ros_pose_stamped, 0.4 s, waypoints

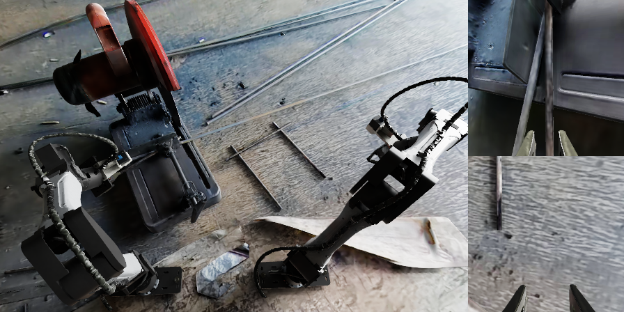R 308 -491 128, 36 24 -90, 53 -85 -2, 38. L 301 315 110, 59 -23 -77, -75 -51 -42, 22. Camera -101 -32 842, 52 -3 -86, -5 -100 0
right_pose: {position: {x: 0.3076, y: -0.4911, z: 0.1280}, orientation: {x: -0.939, y: -0.265, z: -0.209, w: 0.071}}
right_gripper: {position: 0.0384}
left_pose: {position: {x: 0.3008, y: 0.3146, z: 0.1099}, orientation: {x: -0.803, y: 0.492, z: -0.332, w: 0.058}}
left_gripper: {position: 0.0223}

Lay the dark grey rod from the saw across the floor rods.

right_pose: {position: {x: 0.3078, y: -0.4910, z: 0.1282}, orientation: {x: -0.938, y: -0.265, z: -0.210, w: 0.071}}
left_pose: {position: {x: 0.3199, y: 0.3225, z: 0.0630}, orientation: {x: -0.800, y: 0.494, z: -0.335, w: 0.059}}
left_gripper: {position: 0.0226}
